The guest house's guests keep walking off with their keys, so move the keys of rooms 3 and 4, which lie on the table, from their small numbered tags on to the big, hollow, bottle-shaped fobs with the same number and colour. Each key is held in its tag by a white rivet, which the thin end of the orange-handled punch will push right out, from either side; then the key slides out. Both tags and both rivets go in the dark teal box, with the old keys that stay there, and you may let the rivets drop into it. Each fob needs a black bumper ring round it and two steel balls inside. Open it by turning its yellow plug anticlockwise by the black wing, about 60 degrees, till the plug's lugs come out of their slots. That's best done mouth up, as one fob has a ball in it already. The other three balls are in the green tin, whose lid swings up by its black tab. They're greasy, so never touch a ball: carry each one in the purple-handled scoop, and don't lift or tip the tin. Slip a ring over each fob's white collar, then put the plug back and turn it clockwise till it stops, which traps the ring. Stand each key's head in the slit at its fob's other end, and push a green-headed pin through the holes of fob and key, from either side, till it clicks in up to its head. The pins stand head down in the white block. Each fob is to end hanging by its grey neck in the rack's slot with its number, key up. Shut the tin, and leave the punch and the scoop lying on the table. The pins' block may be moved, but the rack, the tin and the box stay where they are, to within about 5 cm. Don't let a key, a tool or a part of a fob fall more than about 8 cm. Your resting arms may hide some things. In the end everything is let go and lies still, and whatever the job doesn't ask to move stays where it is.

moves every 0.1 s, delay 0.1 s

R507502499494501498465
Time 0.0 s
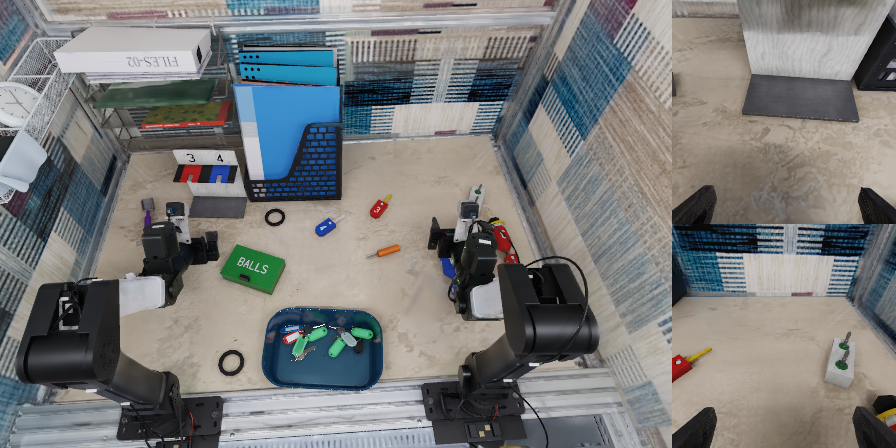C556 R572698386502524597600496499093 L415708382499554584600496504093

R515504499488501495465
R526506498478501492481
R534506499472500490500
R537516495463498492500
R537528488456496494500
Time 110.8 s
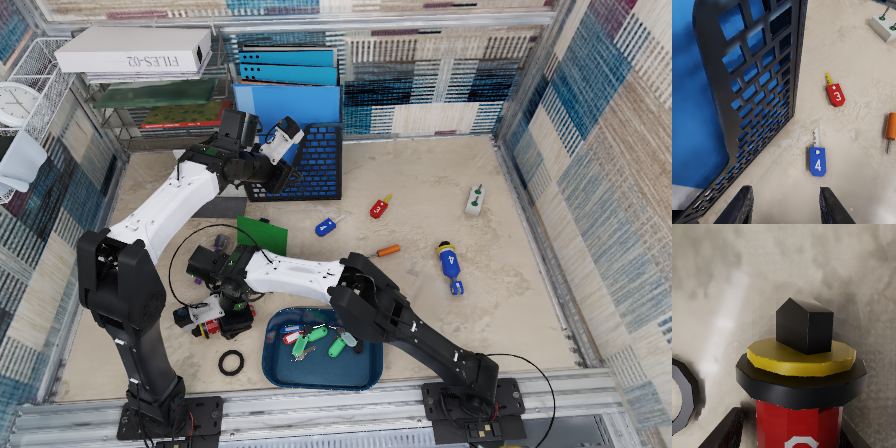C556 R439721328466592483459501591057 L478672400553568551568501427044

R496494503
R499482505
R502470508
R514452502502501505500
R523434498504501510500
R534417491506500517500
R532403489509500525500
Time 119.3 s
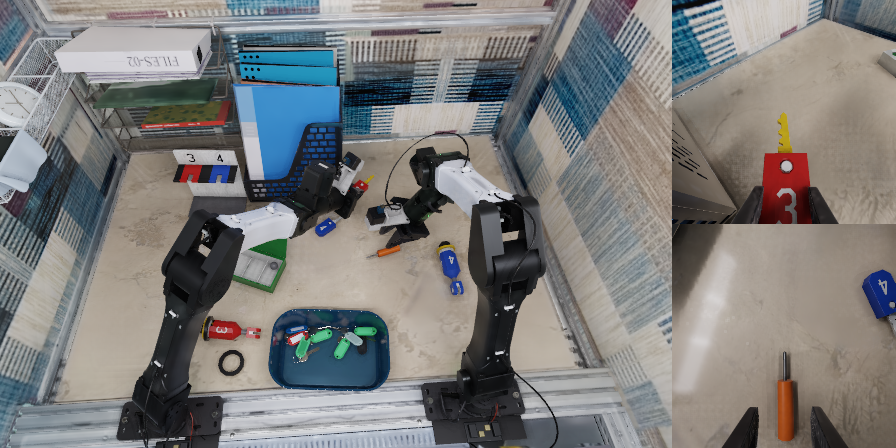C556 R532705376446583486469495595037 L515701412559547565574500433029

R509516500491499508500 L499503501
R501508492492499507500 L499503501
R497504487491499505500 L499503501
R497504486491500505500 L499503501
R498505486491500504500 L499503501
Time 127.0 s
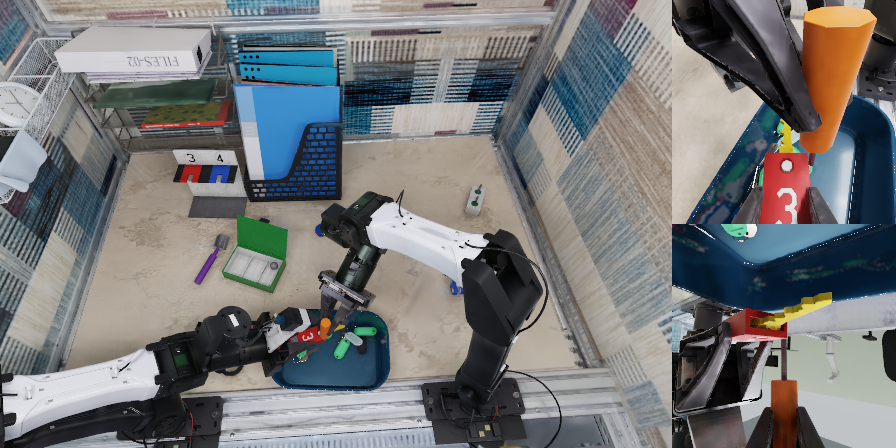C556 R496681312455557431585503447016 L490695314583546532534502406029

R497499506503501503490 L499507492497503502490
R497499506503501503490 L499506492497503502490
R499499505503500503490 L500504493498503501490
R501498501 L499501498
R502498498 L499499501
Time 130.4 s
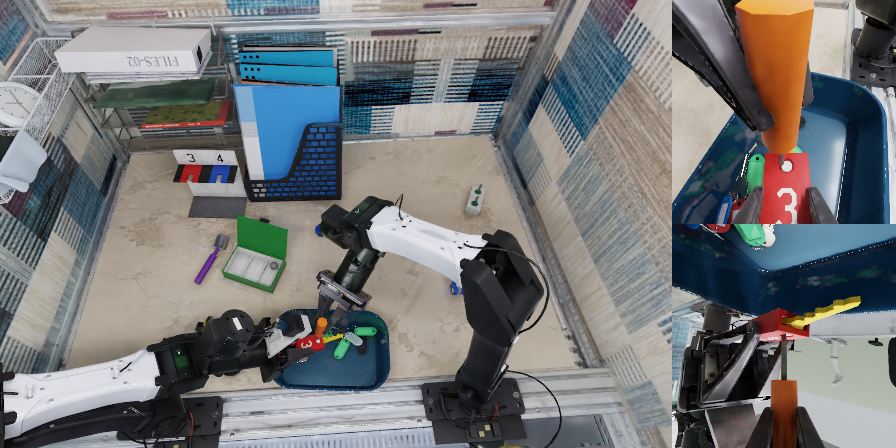C556 R494683313451557433584508446016 L489698311582551528532500405029

R500512498 L502494501
R500511498 L502494501501500497490
R500512497 L502494501501500497490
R500512497 L502494501
R500511498 L502494501501500497490
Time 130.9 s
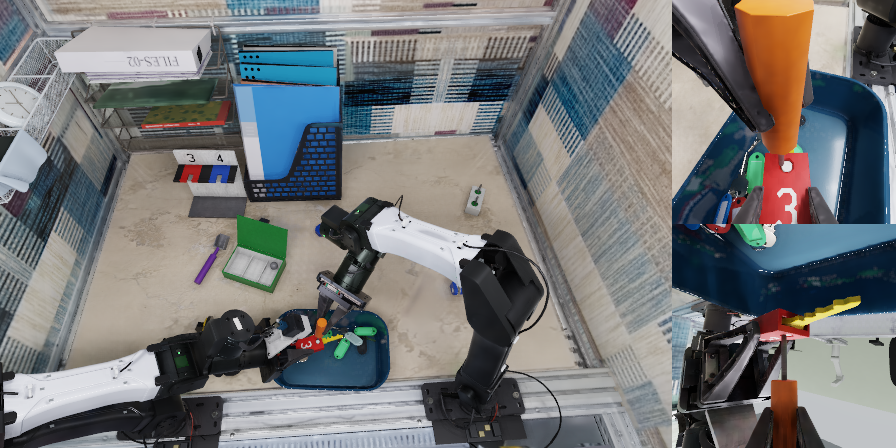C556 R494684313451556433583508445016 L489699311581551527532500405029

R501509498500499497490 L503492501502500496490
R501507499500500497490 L504491502502500496490
R502507499500500497490 L504490502502500496490
R502505500 L503493502
R500499502 L498506499498500503490
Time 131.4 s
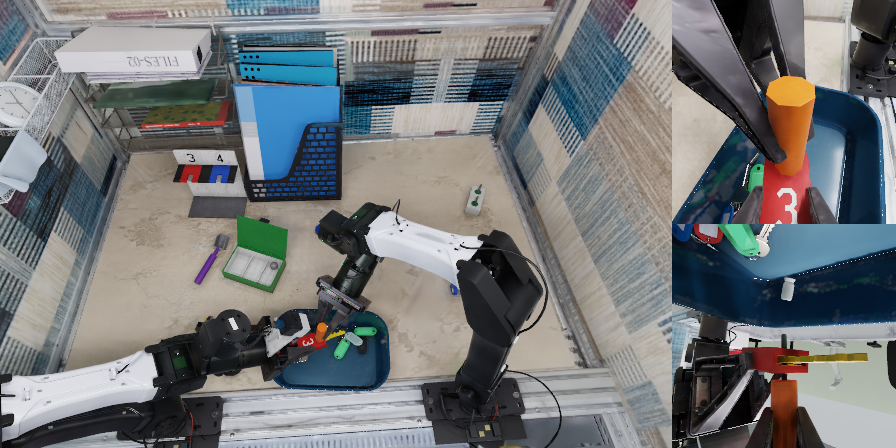C556 R494687312453558433584507446016 L490695311584546529532501405029

R499498502 L497509499498500505490
R499498502 L497510499498500505490
R499497502 L497509499498500504490
R499497501 L497508499498500504490
R499496501 L497507499498500503490
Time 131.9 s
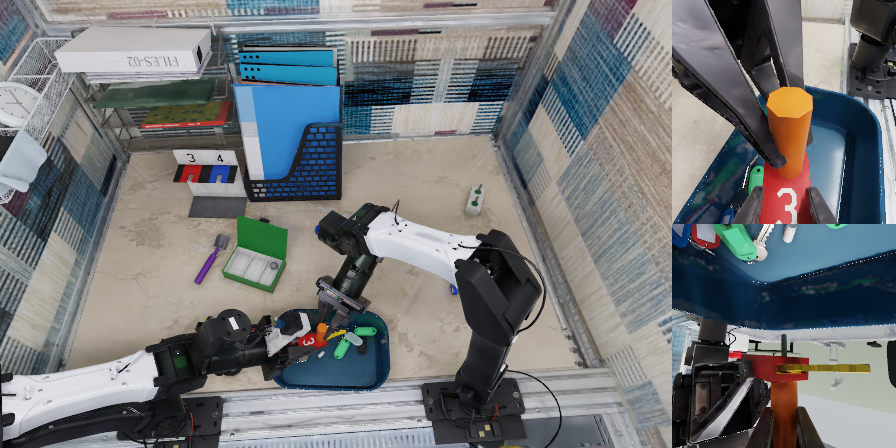C556 R494688312453558433584506446016 L491695311584546528532501405029

R499496501 L497507499499500503490
R499496501 L497507499499500503490
R499496501 L497507499499500503490
R499497500 L498506499
R500498500 L498504500
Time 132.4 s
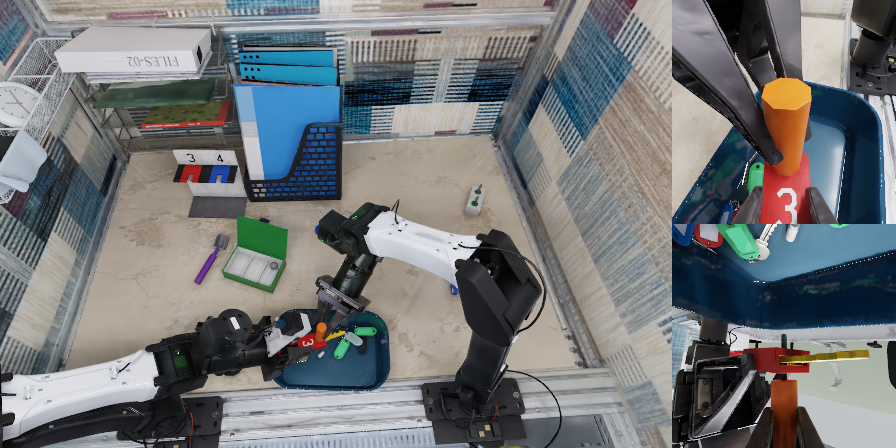C556 R494687312453558433584506446016 L490696311583548528531500405029

R500498499 L499502500
R500498499
R500498499
hold
R501491500
R502484501
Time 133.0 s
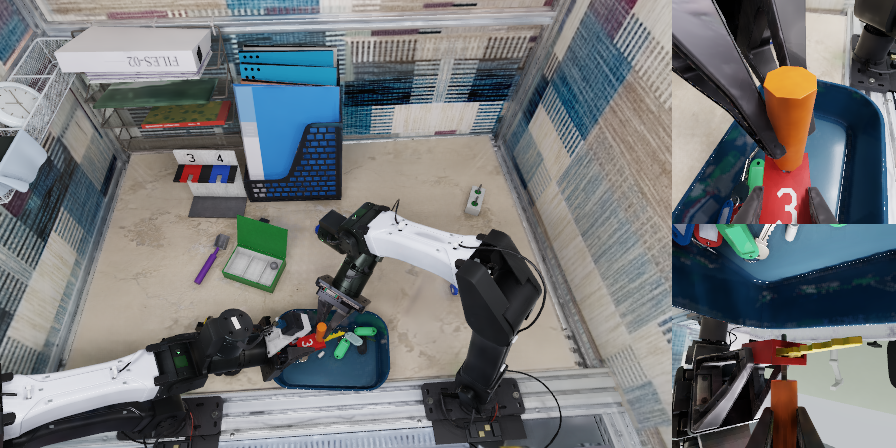C556 R494687312453558433584506446016 L490697311583549528532500405029

R503477502
R505473501
R518479504506498504490
R530485508513497507490
R543497514525493511490
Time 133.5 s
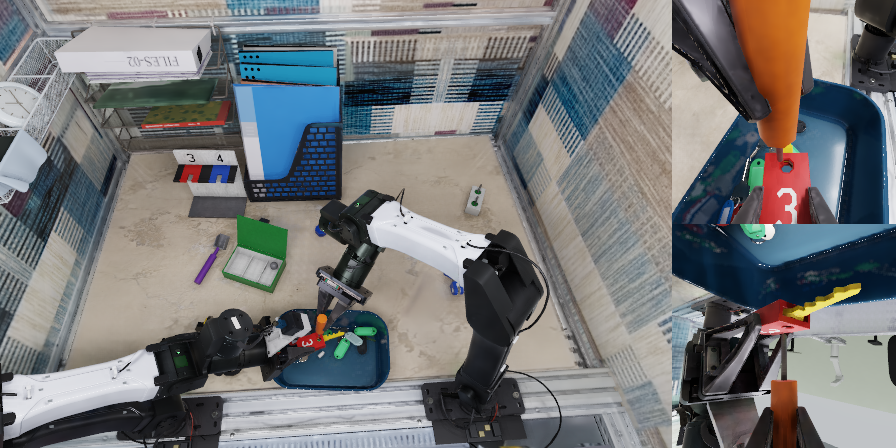C556 R495679314451558435583509445016 L490697311583549528532500405029

R551509517534490512490
R554520519541486510490
R554525523545483509490
R552527527549480505490
R551529529550478502490
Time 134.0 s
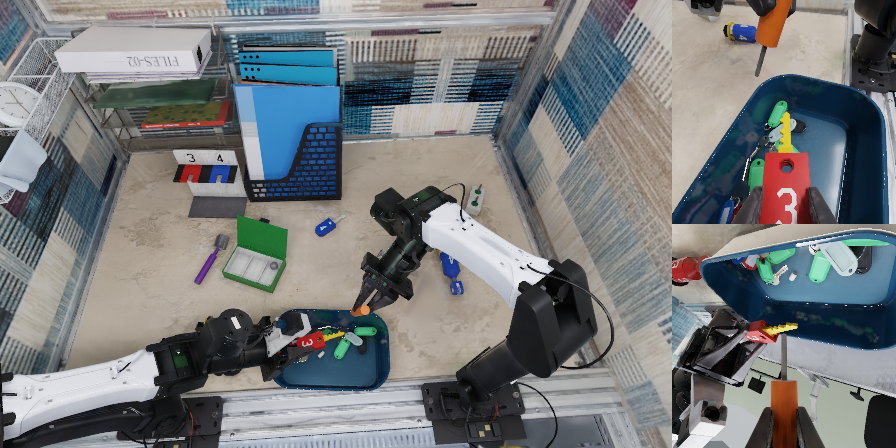C556 R514680322445571455583540461016 L490697311583549528532500405029

R545531530550476497490
R541534532550476494490
R533537534550476490490
R528538538551478488490
R520539541551480487490
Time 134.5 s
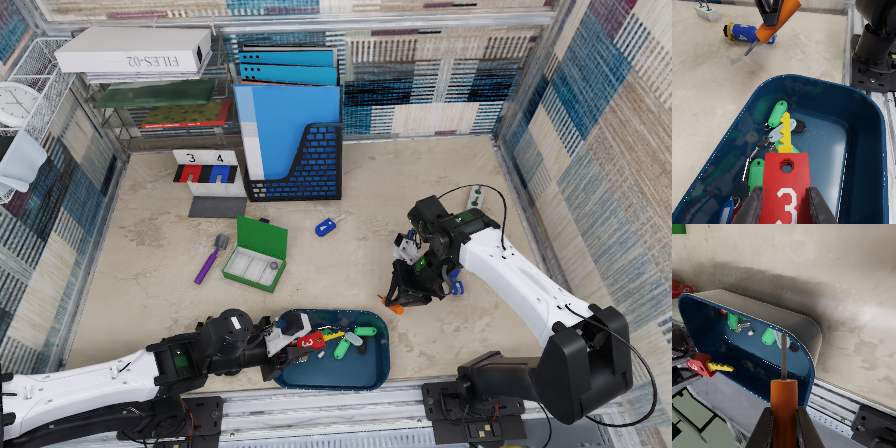C556 R530691329452587485587549507016 L490697311583549528532500405029

R515539545552482487490
R510539549554485486490
R506537552555487487490
R503533553553491489490
R501527554550494491490
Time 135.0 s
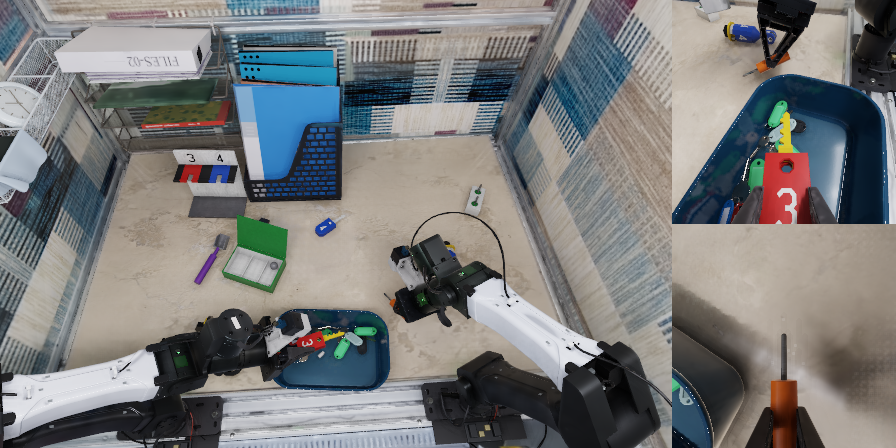C556 R536712335464591522586523546016 L490697311583549528532500405029

R498516548539497496490
R495507541529499499490
R497503531520501500490
R500505520514502499490
R503504512509502498490
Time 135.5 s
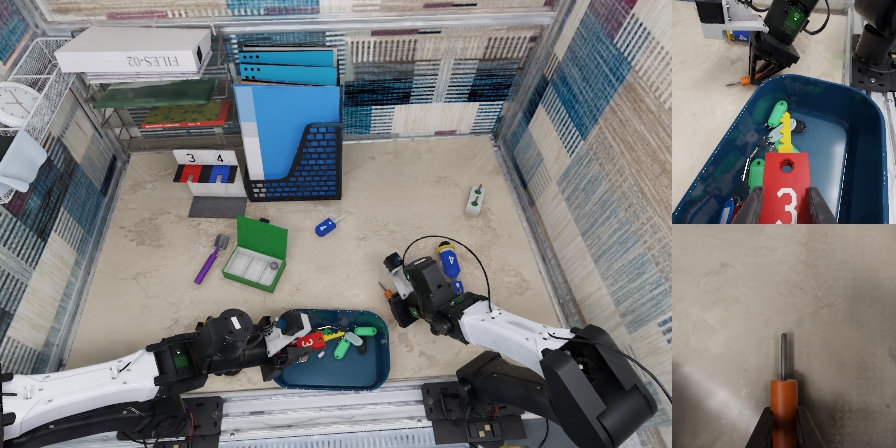C556 R535721345463580547583505555016 L490697311583549528532500405029

R505504507506502498490
R506504504505502497490
R506504503504502497490
R506504503504502497490
R506504503504502497490
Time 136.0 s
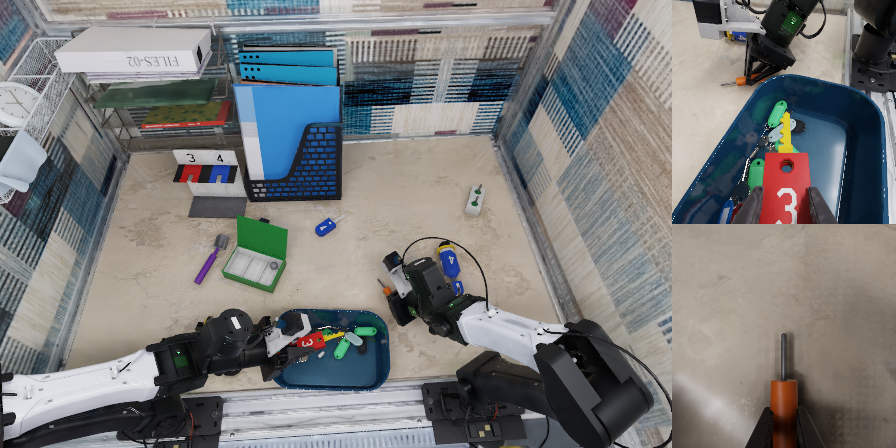C556 R534721347463578550583504555016 L490697311583549528532500405029

R506504502503502497490
R505504500501501497490
R505505499
R504505499
R504505498
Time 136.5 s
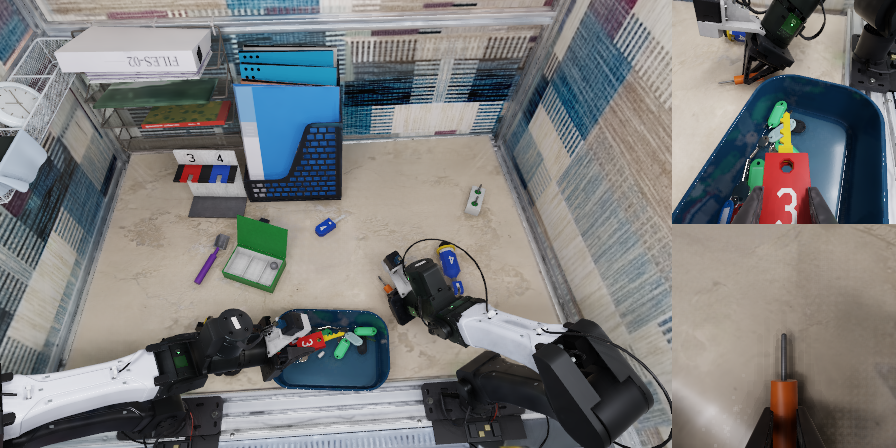C556 R534720348464576553584501555016 L490697311583549528532500405029

R504505497
R503505496
R503505496
R503505496498501499520
R503505496498501499520
R503504496498500499517
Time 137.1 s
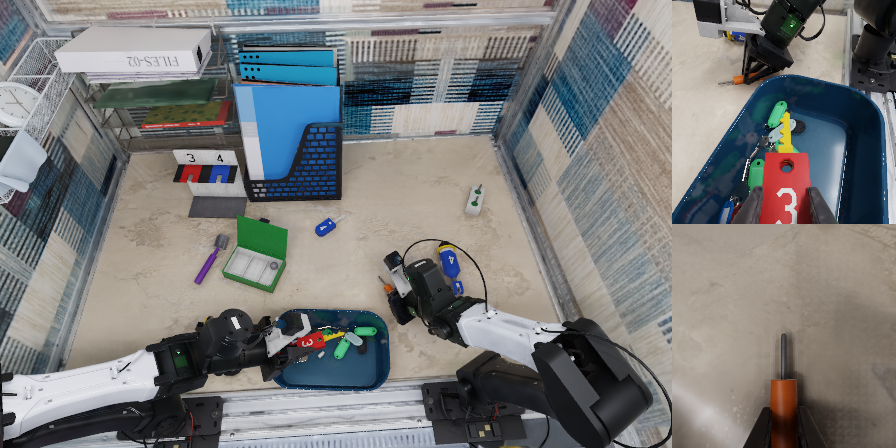C556 R535721348465576555584500554026 L490697311583549528532500405029

R500502496
R499502496
R499502496
R502489492
R505476487
R524463496496508499500
R540453511495517499500
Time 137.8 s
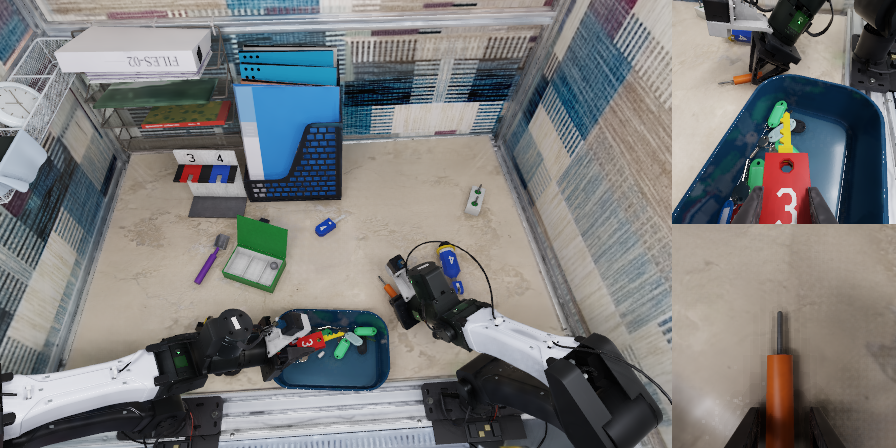C556 R538720345468579552584499553035 L490697311583549528532500405029

R557451527492526499500
R564457529490529499500
R564467537489528501500
R559473545490526502500
R552481560493523503500
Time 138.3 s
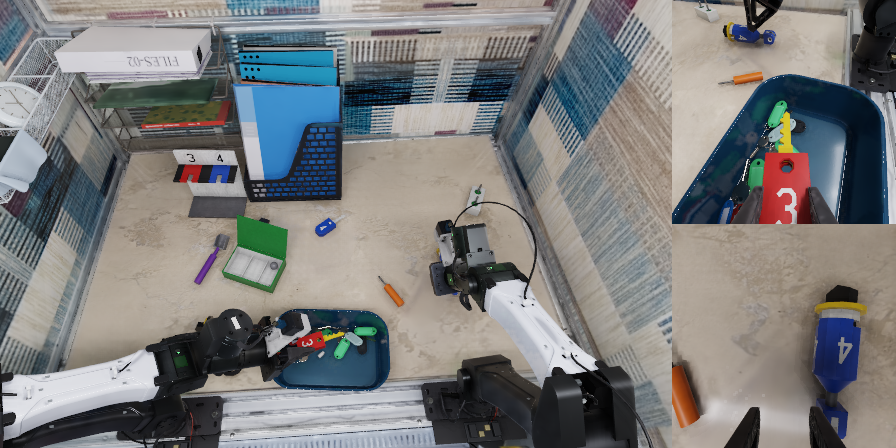C556 R563706355492588547599500516035 L490697311583549528532500405029

R546484571496520502500
R541486581500519502500
R540490586502519501500
R540492587503520500500
R542493587502521499500
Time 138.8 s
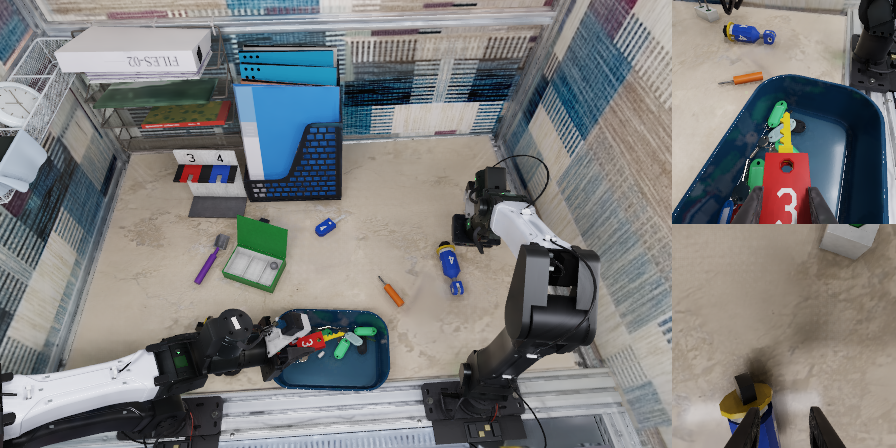C556 R580708381501595533600502490035 L490697311583549528532500405029

R544494583502521499500
R545494579501521499500
R538495562500519499500
R531494549500516498500
R518493526500511499500
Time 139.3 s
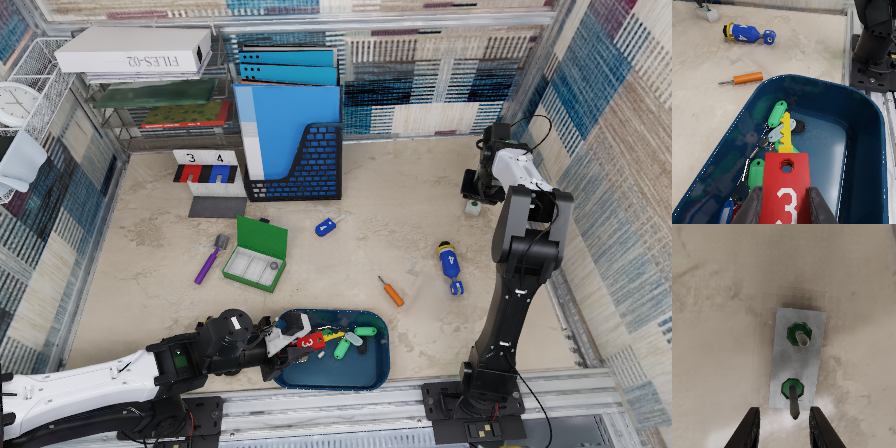C556 R593710412508596528595501469035 L490697311583549528532500405029

R512492513501508499500
R508491506503505499500
R509490509504504498500
R509489512506504498500
R509489513506504498500
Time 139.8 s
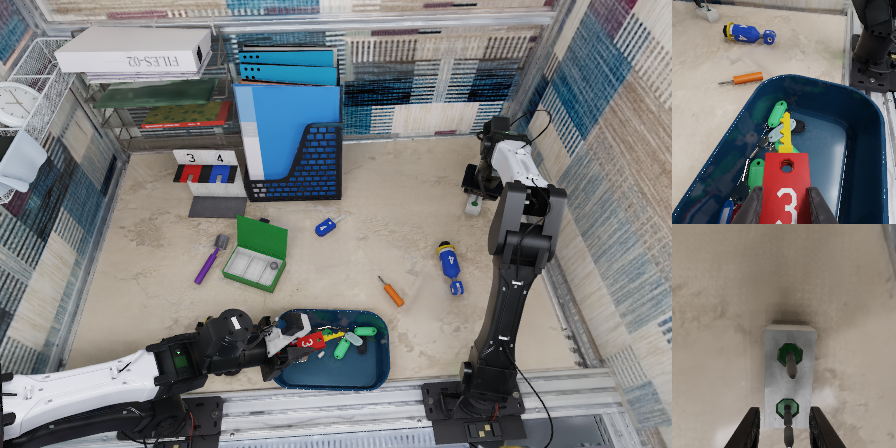C556 R595711414510597523593499464035 L490697311583549528532500405029

R508490512506503498500
R506493511505502498500
R503497507503501499500
R501498505
R500500503
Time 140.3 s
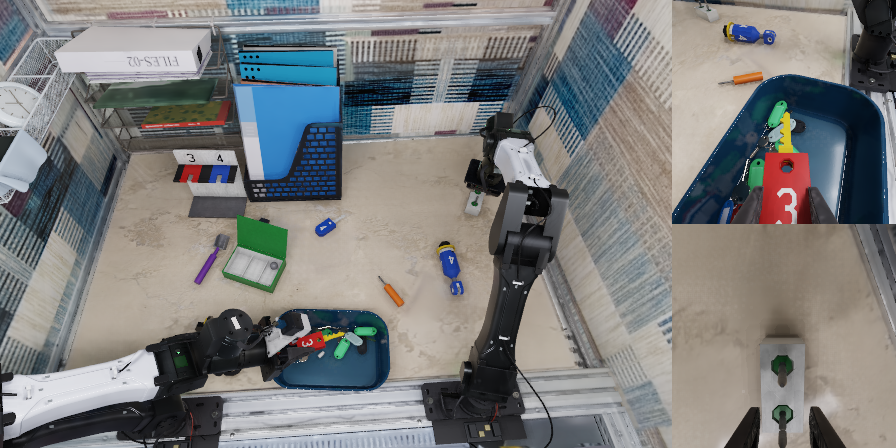C556 R597709417512596527592500461035 L490697311583549528532500405029

hold
hold
hold
hold
hold
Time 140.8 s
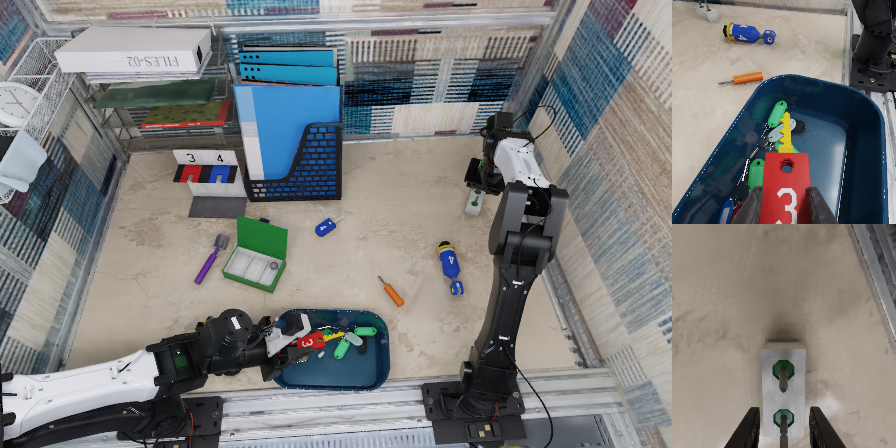C556 R597709418512595528592500461035 L490697311583549528532500405029

hold
R499508499500500500521
R499516498500500500521
R499524498500500500511
R499527499
R500524502
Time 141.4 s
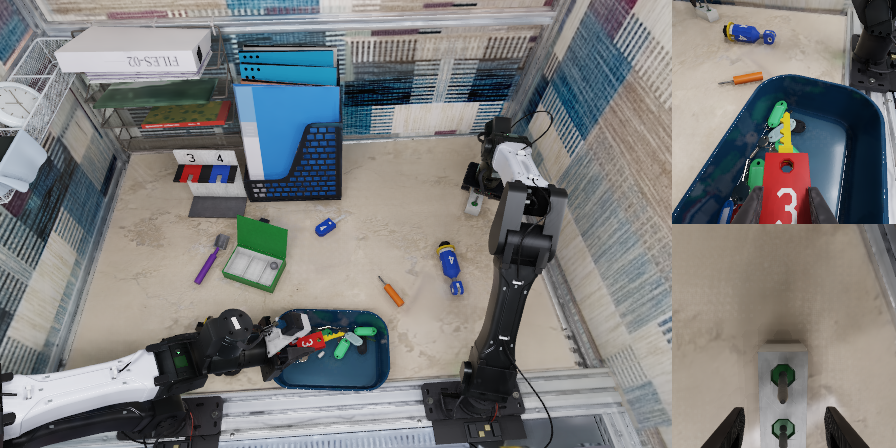C556 R597713417512595528592500461055 L490697311583549528532500405029

R501523504
R500517502
R500510500
R499505498
R499504497
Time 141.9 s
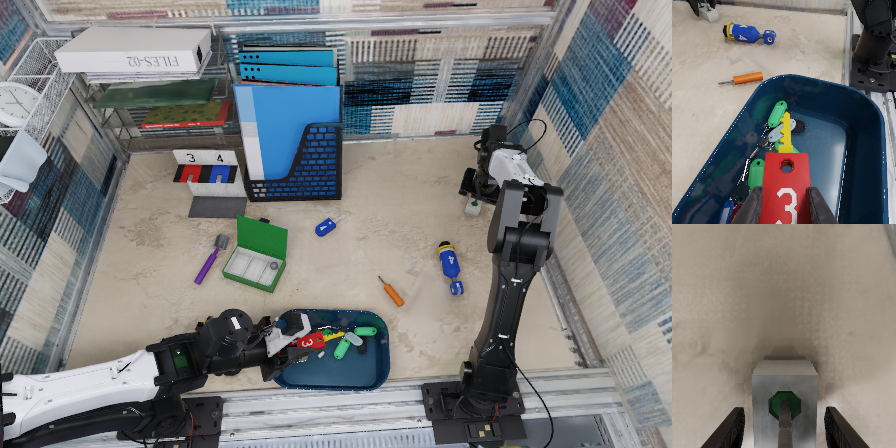C556 R597719419512595529592500461055 L490697311583549528532500405029

R499504496
R499504496
R499503496
R499501498
hold
